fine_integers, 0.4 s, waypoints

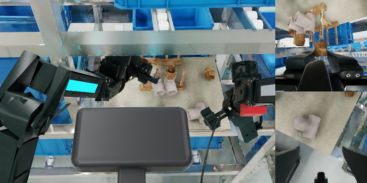R 369 -263 56, 34 5 -94, 46 -88 12, 83. L 511 -37 108, 70 -49 -52, 57 82 0, 32. Camera -47 -7 799, 55 -1 -83, -2 -100 0
36884,-26278,5622,29604,7620,5434,8271,51147,-3658,10833,6368,20472,-3611,3192

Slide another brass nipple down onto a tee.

36895,-26266,5608,29616,7603,5429,8376,51341,-8077,11126,8234,19709,-4694,2030
